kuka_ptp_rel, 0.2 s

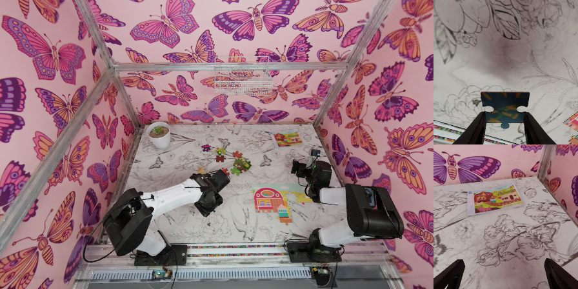R joints -8 86 21 41 0 2, 379 -357 94, 90 -13 -42, -16 -99 -3, 92. L joints -49 83 51 -49 0 -88, 170 105 69, 9 -12 -99, 62 -77 15, 44. Camera -137 90 879, 63 -1 -77, -2 -100 0

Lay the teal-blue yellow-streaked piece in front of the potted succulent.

L: PTP_REL {A1 5.70, A2 -3.00, A3 -1.60, A4 -2.51, A5 0.74, A6 8.53}
L: GRIP(40.3)
